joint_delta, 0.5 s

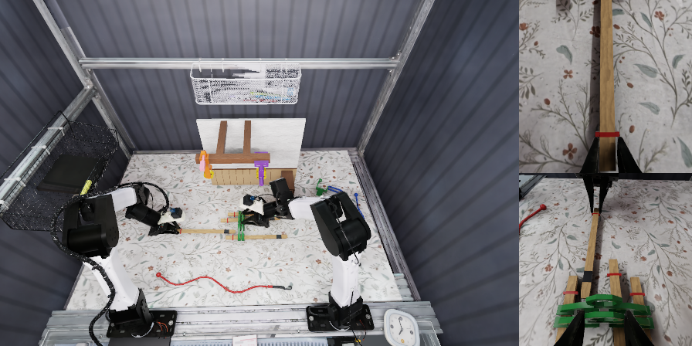R joints 24 112 59 1 -53 -46, 331 -7 70, 1 88 -47, 100 -1 1, 34. L joints 10 113 67 -56 37 105, 308 258 28, -6 -62 -78, -100 3 5, 14. Camera -131 -53 891, 64 -2 -77, -2 -100 0

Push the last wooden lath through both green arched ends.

R499503505490508501466 L500495501520525502486
